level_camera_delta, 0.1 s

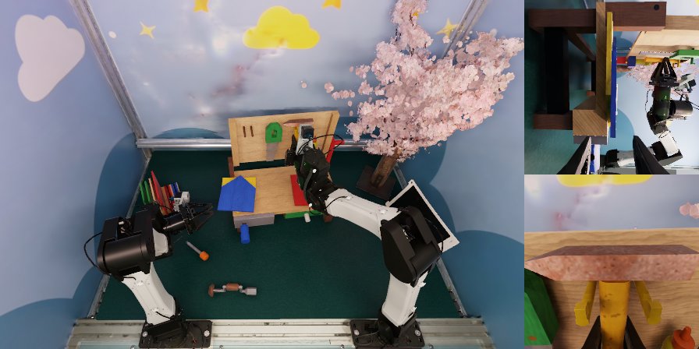R 121 583 633, -12 -4 99, 99 4 12, 20. L -173 763 467, 88 3 47, 3 -100 1, 40. Camera 897, 1 77 63, 100 -1 0

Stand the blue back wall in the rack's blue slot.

R501516498497500498480 L500500500500500500501
